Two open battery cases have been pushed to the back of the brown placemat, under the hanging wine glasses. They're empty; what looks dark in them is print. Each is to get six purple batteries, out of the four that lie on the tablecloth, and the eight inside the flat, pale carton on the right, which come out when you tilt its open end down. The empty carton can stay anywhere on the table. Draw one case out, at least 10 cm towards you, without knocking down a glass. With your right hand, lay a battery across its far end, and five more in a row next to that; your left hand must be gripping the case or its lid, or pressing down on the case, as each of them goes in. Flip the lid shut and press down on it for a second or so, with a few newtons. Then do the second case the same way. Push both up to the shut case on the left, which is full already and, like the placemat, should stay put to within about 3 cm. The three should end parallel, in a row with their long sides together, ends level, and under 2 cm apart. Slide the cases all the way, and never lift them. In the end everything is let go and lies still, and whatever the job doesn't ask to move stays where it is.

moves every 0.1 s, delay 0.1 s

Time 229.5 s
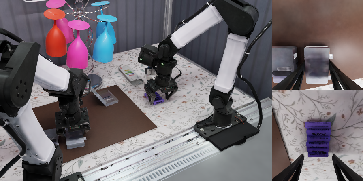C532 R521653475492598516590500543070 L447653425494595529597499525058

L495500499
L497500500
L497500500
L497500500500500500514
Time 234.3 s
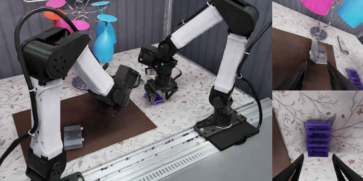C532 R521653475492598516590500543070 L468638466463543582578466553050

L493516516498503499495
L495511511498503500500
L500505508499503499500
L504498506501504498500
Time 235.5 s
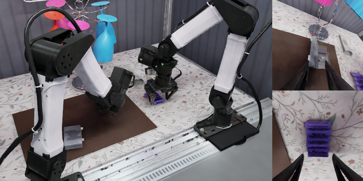C532 R521653475492598516590500543070 L466642470465544583579466551035

L499500499500500500492
L499501499500500500492
L499501499500500500492
L499501498500500500492
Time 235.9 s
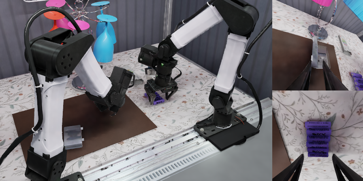C532 R521653475492598516590500543070 L466642470466544583579466551024

L499501498499499500492
L499501498499499500492
L499501498499499500492
L499501499500500500493
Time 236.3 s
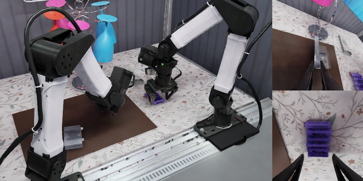C532 R521653475492598516590500543070 L466642470466544583579466551012

L499500499500500500495
L499500499500500500495
L499500499500500500495
L499500499500500500495
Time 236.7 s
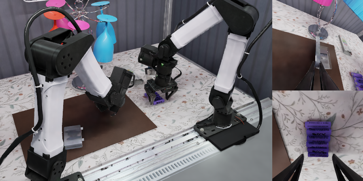C532 R521653475492598516590500543070 L466642470466544583579466551009

L500497499499500501506
L501494500
L501493500498500503500
L501492501498500503500
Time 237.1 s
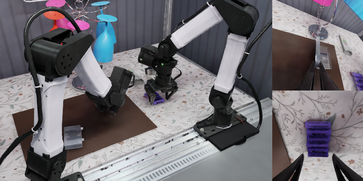C532 R521653475492598516590500543070 L466642469465545582579467551009

L501492496499503503500
L501493490499507503500
L504491486501512502500
L508490486502516501500
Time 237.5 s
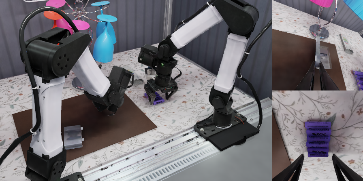C532 R521653475492598516590500543070 L464642466467546582582471549009

L510489487503518500500
L510490487503518500500
L509491485503518499500
L508491485503518499500
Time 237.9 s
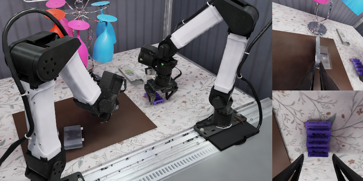C532 R521653475492598516590500543070 L465641459480547586589472536009

L507492483503518499500
L508493482503519499500
L509494482502519498500
L510495482502520498500
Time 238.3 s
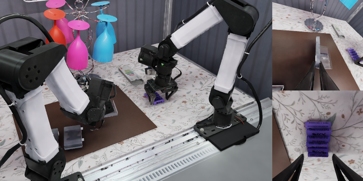C532 R521653475492598516590500543070 L464641451494548588593471522009

L510496482502519497500
L510496482502519497500
L506496484503515498500
L501495486503512499500
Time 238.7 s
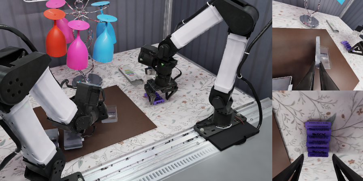C532 R521653475492598516590500543070 L464642444508548588594468509010

L502495492503508499500
L504494498503506500500
L506495501502505500500
L505496502502503500500
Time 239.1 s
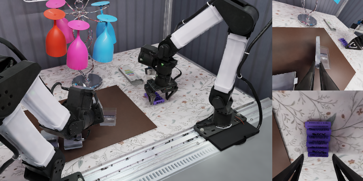C532 R521653475492598516590500543071 L463641442512547588594467504010

L504496502502503500514
L504496502502502500510
L503496502502502500505
L502496502
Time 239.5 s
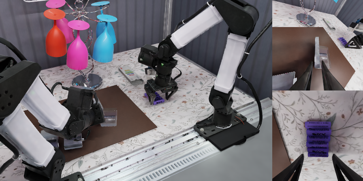C532 R521653475492598516590500543071 L463641442514547587595467503020

L502496502
L501497502
L500498501
hold
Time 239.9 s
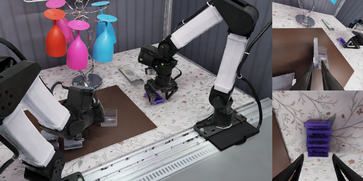C532 R521653475492598516590500543071 L464640442515545588594467501019

hold
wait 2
R500499500500500499495 L499502500500499497500
R500499500500500499495 L498504499500498495500
R500499500500500499492 L498506498500497493500
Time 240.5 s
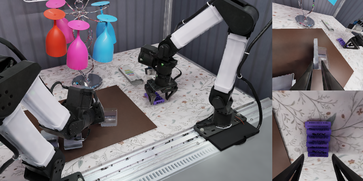C532 R521653475493598516590500543066 L464640442515544588594466501019

R499499501500501500492 L498508498500497491500
R499498501500501500492 L499505499500497492500
R499498502500500500492 L500501500500498494500
R498493501500500500492 L502497501501499495495
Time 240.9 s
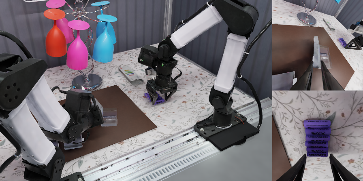C532 R522653475493599515590499543054 L463643441515544588592462504019

R498489501500500501492 L502498501501499497495
R500482500500500500492 L501499500500499497492
R502476499500500500495 L501500500500499498493
R480475490500506503495 L500501499499500498495
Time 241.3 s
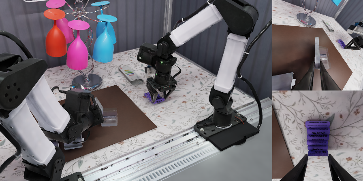C532 R521650475494599515590499543050 L463642442515543589591460504010

R459478480500512506506 L500501499499500499495
R442484472498522508500 L500500499500500500495
R438490471497532509500 L500499499500500500495
R439494474497533509500 L500499499500500500506
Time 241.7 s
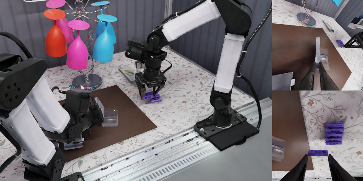C532 R504644468489598515595506532050 L463642442516543589591459504009

R439496475498530509500
R442499476499522508500
R444501478499517507500
R453505488500512505500
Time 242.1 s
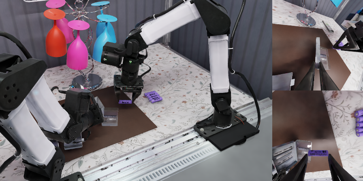C532 R484644459485598515599513511050 L463641442516543589591458504009

R460507497501508503500
R478505502501505502500
R490502503502503501500
R498498502
